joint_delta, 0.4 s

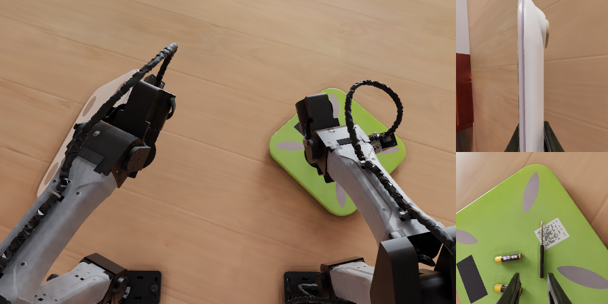R joints 13 81 48 -46 32 88, 270 -261 87, 27 -48 -84, -96 -24 -17, 30. L joints -26 72 61 -56 -40 11, 291 208 203, 57 44 -70, -25 -71 -66, 20. Camera -13 -12 849, 36 0 -93, 1 -100 0

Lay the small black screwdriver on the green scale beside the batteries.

R455430576416414286510 L372607432522309324480
